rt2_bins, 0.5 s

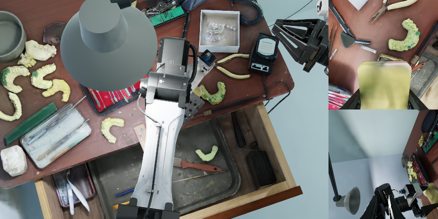R 468 -219 256, 74 67 -3, -11 7 -99, 20. L 446 -13 77, 16 -21 -97, -88 -46 -5, 64. Camera 189 109 1065, 24 -8 -97, -32 -95 0

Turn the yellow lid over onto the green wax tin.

0 128 128 127 128 129 128 200 124 131 100 138 141 128 95
